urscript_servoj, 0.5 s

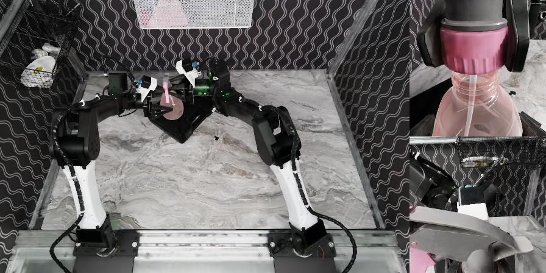R joints 28 140 108 33 -61 2, 473 119 212, 1 100 2, 100 -1 -3, 31. L joints -1 126 84 -3 78 44, 472 130 140, 13 -98 -15, -99 -13 1, 78. Camera -102 -22 852, 51 2 -86, 0 -100 -2
servoj([0.4942, 2.4387, 1.8869, 0.5748, -1.0636, 0.0362]) # right
rq_move(171) # right
servoj([-0.0209, 2.1977, 1.4694, -0.0578, 1.3665, 0.7645]) # left
rq_move(42) # left

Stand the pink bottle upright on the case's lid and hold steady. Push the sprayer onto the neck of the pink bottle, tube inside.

servoj([0.5213, 2.4430, 1.8649, 0.5772, -1.0364, 0.0202]) # right
rq_move(203) # right
rq_move(73) # left
